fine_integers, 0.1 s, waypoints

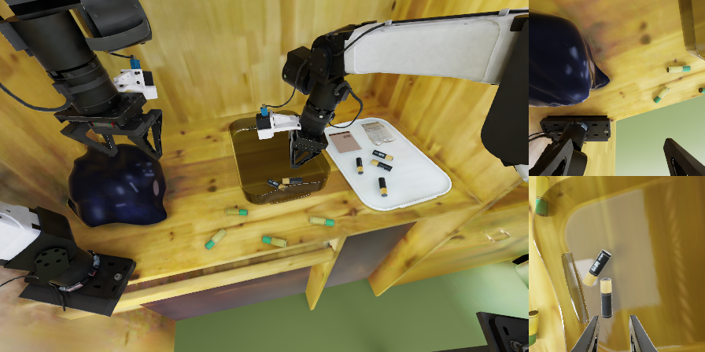R 299 15 64, -18 32 -93, 98 16 -13, 29. L 159 279 201, -1 0 -100, -1 -100 0, 85. Camera -77 -5 439, 64 17 -75, 17 -98 -7
29892,1475,6359,-18296,-20986,-1769,2886,15867,27942,20097,31390,-97,-109,8534

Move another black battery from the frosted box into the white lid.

29669,1287,6208,-18447,-20837,-1619,2856,15917,27992,20093,31379,-11,-40,8518
